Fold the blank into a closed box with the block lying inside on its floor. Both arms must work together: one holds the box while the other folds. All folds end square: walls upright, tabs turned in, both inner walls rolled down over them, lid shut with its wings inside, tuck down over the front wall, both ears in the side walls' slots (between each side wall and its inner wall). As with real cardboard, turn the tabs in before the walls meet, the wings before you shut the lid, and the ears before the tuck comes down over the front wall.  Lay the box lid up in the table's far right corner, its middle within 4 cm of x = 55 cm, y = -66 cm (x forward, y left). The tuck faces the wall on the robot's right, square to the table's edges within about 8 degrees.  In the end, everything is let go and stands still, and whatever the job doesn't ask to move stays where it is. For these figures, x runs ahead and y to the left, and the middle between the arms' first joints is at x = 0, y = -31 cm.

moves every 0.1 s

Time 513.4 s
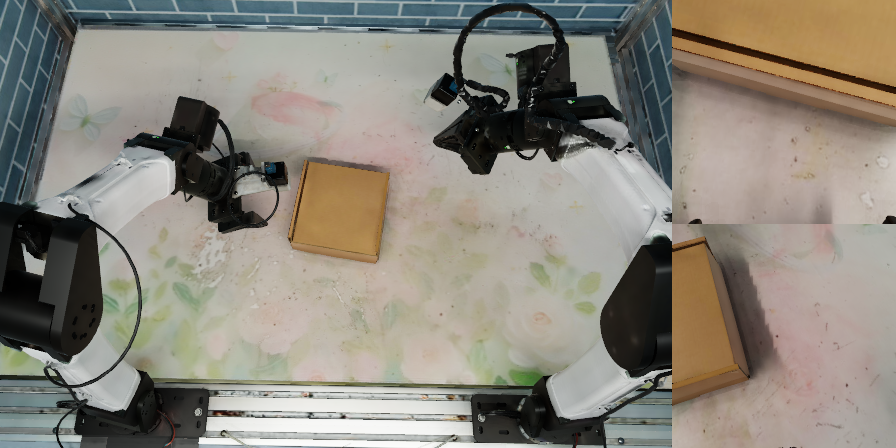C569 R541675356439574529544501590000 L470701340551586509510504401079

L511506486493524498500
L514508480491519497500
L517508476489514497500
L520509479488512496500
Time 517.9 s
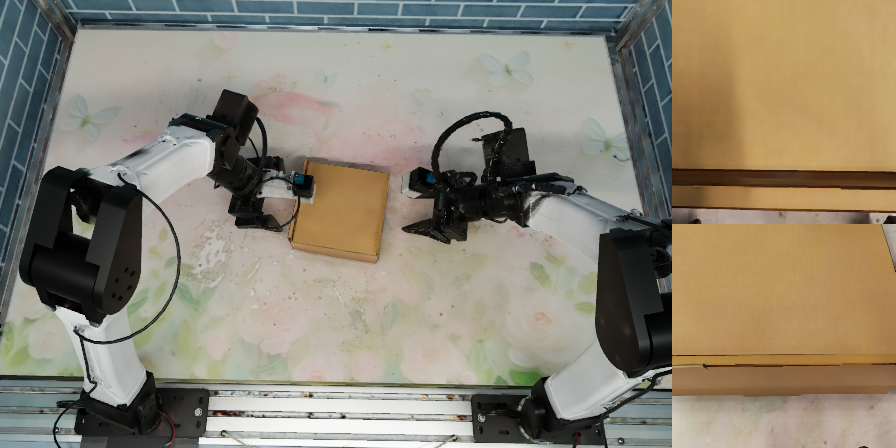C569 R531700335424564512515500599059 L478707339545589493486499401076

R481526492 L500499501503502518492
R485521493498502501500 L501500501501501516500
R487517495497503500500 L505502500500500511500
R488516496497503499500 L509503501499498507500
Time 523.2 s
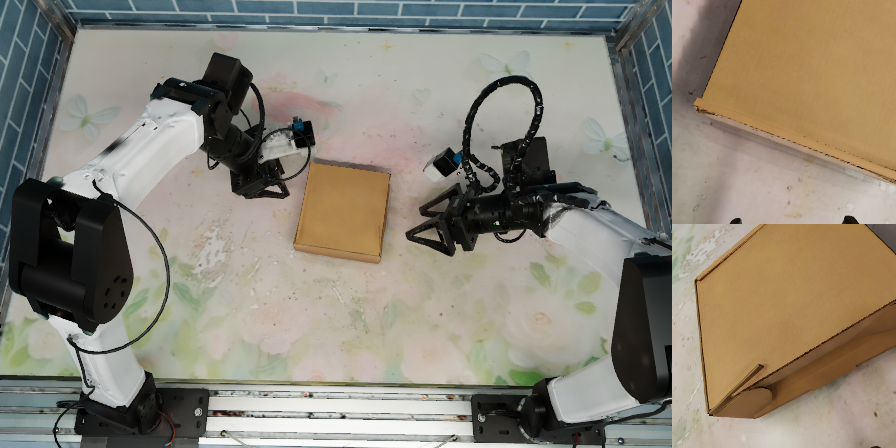C569 R533692327417555508541552575070 L480690343549587496526482405040

R497500500473515507505 L512492513486471504485
R497501501473516507500 L513496514486471504490
R496501502473516507500 L514502514485470505489
R494502502473516507500 L514507513484470505494
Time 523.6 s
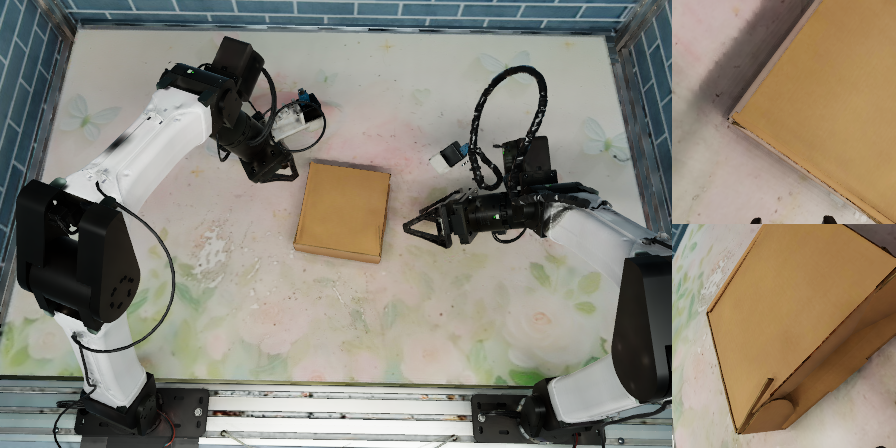C569 R533690328414551508547570554073 L484685347547588500549473417025

R492504502473516507505 L515510513484470505492
R491507501473515507505 L516510514485470505495
R490508500473515507506 L516511515485470505492
R488509500473515507500 L517511515486470505494
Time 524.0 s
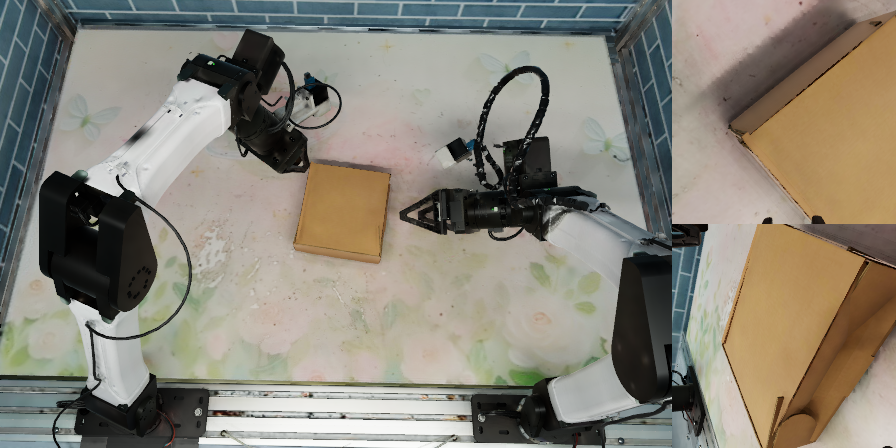C569 R531689329412546511547583528080 L488686350543590500570466437015

R487510498473515507500 L517512515486470505492
R487510499473515507500 L516512514486470505495
R488510500477513506500 L516513514486471505495
R487509500481511505500 L516513513485470505500
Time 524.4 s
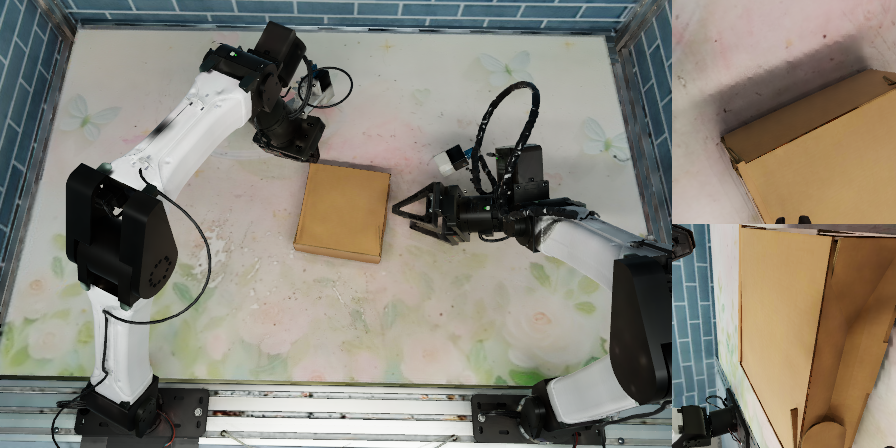C569 R528690329411543513543590502081 L493686353540592500585463461005

R483511500487507503500 L514515511487473505494
R479514500491505502500 L513516509488476505500
R480516499495503500500 L511521508491483504500
R484516500497503499500 L510523508494489503500
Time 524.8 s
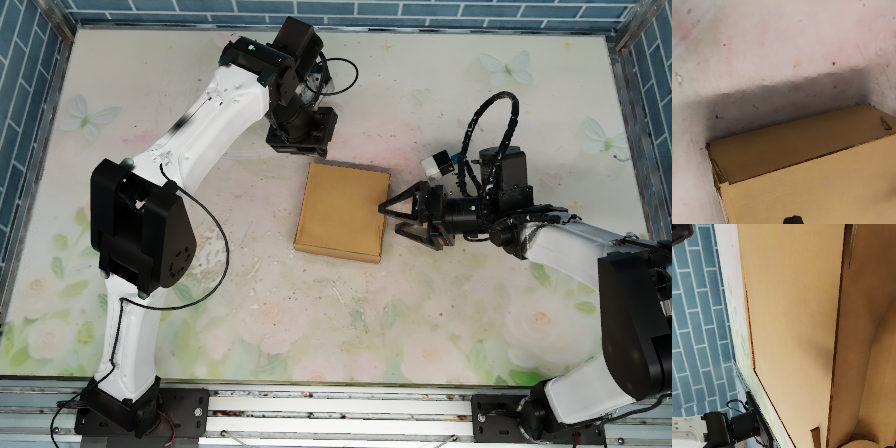C569 R522691328409540511540592493081 L497688355537593499591463482000

R489515501499504498500 L509525507496494503500
R490515503500504498500 L507520507498496502500
R491515502500504497500 L507515507499497502500
R491515503500503497500 L506511506
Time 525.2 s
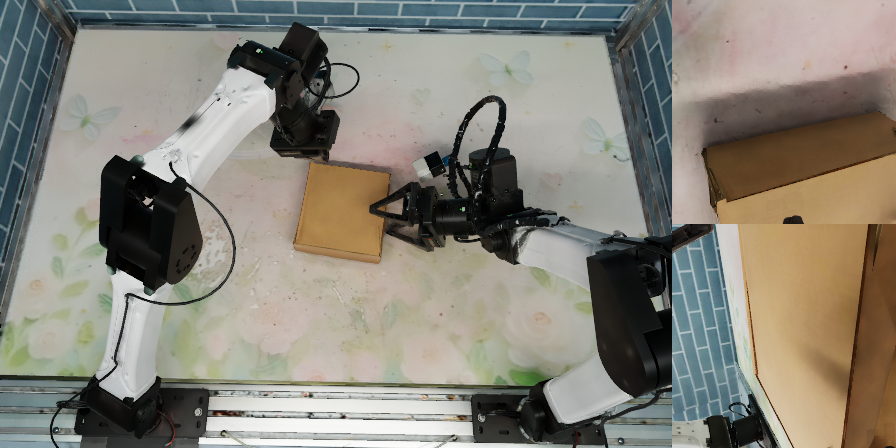C569 R519691328409539511539592493081 L498691355536593497592464486000

R492514501500503497500 L505511506
R493515499499503497500 L505512505
R493515498499503497500 L504512505
R496515499499503497500 L504510505
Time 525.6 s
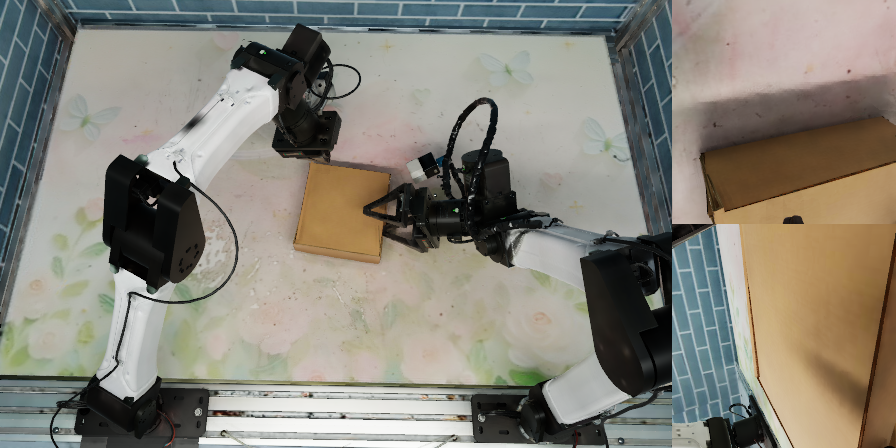C569 R516692328409539511539592493081 L498692356535594497593465487000

R498515500500504497500 L503506504
R499514500500503497500 L502501504
R499514500500503497500 L501498503
R499513501500503497500 L501499502
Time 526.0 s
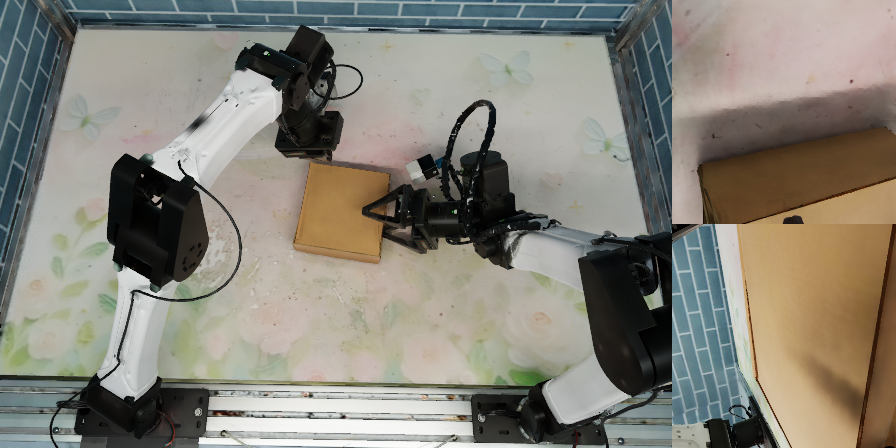C569 R516692328409540511539592493081 L499693357535594498593465487000

R500513501500503497500
R500511500500502497500
R500507501
R500503501
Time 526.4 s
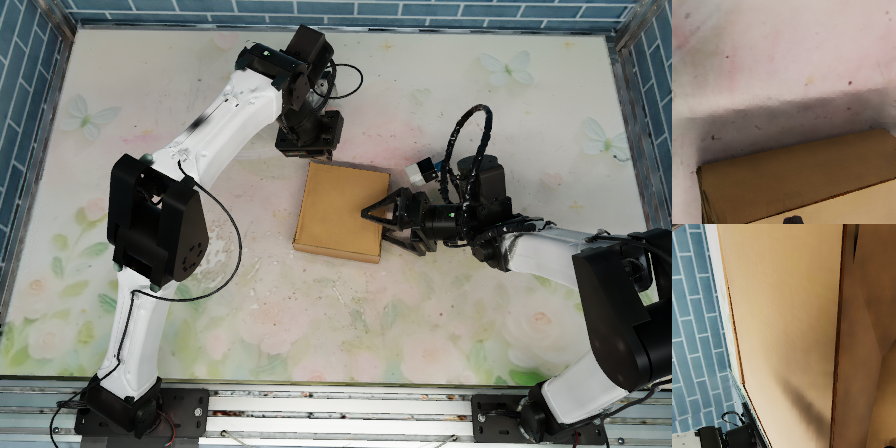C569 R516695328410542513541591492081 L499693357535594499593465487000

hold
hold
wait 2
L500502497
L500504495
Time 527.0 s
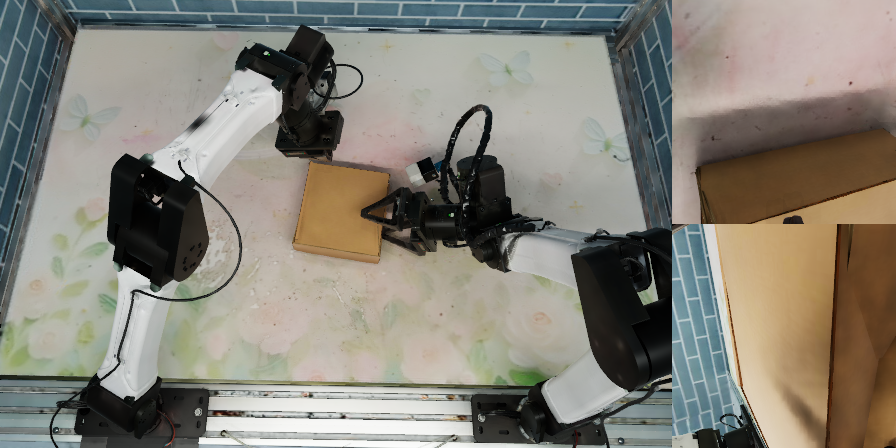C569 R516695328410542514541591492081 L499694357535594499593465487000

L500507495
L500508495
L500506498
L500507499
